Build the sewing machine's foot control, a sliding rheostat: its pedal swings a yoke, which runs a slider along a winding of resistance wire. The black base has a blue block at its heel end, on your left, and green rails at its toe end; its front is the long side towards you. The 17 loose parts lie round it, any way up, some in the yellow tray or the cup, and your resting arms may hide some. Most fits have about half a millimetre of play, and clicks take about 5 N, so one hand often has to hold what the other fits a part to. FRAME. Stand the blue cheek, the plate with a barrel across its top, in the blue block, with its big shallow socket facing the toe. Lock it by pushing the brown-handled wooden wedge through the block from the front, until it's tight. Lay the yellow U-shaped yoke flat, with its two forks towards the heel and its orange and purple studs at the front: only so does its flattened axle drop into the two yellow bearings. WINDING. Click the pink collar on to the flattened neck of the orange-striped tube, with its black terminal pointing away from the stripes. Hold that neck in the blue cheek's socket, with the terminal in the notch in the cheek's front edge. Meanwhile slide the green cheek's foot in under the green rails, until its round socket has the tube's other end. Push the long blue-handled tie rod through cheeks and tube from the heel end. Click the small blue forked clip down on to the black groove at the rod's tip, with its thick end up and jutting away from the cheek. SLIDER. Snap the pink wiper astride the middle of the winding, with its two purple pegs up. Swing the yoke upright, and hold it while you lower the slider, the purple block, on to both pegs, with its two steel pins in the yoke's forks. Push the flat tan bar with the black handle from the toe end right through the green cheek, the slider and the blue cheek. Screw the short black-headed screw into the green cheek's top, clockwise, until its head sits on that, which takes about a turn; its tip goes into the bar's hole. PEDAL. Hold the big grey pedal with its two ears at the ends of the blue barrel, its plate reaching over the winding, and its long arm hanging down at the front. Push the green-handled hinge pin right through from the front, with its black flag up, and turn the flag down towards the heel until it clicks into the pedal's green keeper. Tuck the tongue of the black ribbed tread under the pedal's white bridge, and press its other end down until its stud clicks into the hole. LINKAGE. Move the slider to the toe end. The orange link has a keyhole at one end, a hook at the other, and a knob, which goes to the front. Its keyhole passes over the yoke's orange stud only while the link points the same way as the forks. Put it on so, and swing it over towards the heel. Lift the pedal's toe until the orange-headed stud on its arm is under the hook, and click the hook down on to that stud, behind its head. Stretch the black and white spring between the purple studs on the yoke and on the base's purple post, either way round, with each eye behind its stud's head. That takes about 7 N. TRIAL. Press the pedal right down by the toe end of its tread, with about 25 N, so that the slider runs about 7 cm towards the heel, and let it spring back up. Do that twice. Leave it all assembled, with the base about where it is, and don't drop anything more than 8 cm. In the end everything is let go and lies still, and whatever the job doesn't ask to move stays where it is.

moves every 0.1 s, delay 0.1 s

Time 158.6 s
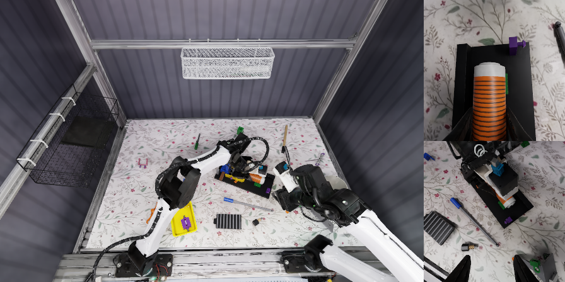C551 R562673326469580552586501550052 L547707360559580493460522411037

L493501504
L492501505
L494498504
L494499502
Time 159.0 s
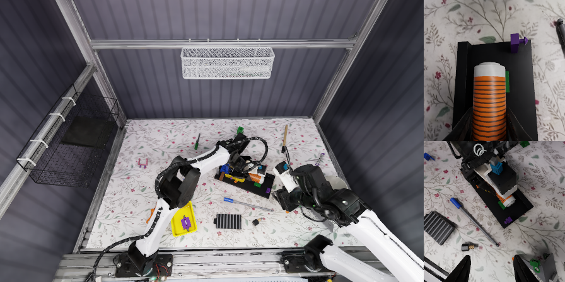C551 R562673326469580552586501550052 L547707361559580494460522411037

L495498501
L495498501
L495498501
L495499501
L495499501
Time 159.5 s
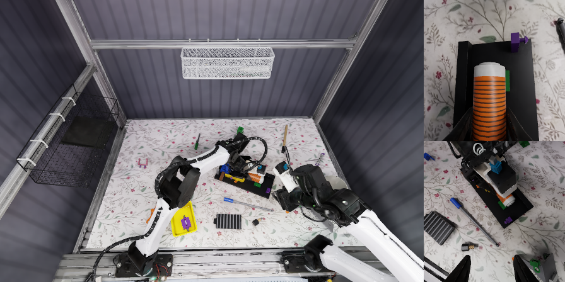C551 R562673326469580552586501550052 L547707361560580493460523411037

L495499501
L495499501
L496499501
L496499501
L496499501
L496499501
L496499501
L497499502
L497499502
L498499502
L498499501
L498499501
L498499501
L498499502
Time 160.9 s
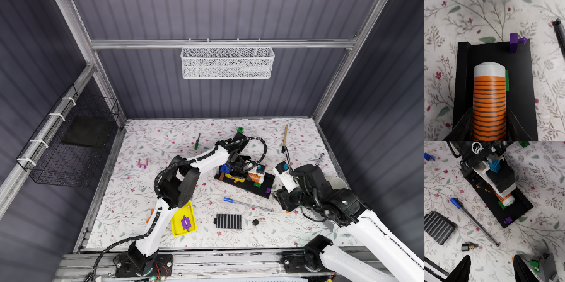C551 R562673326469580552586501550052 L546707361560580493460522411037

hold
L509498496501502497490
L512499492501503497490
L511499493500502497490
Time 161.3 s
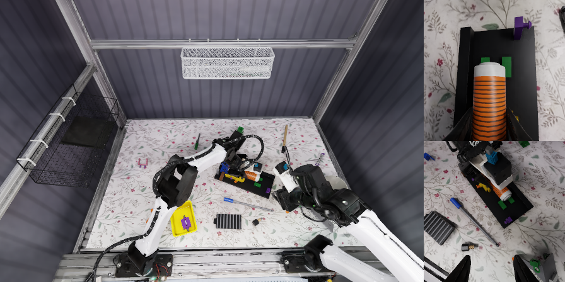C551 R562673326469580552586501550052 L542707363558582495462521410037

L510499495500502497490
L509498495500502497490
L508498496500502497490
L506498498
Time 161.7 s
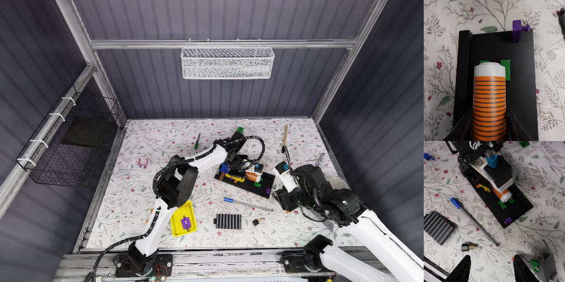C551 R562673326469580552586501550052 L544707362558581495461522410037

L504498499
L503498500
L502499500
L502499500
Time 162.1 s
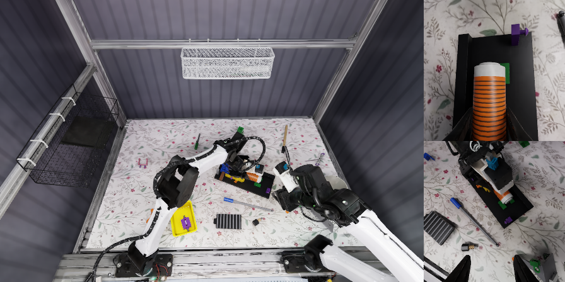C551 R562673326469580552586501550052 L544707362559581495461523411037

L501499501
L501499501
hold
hold
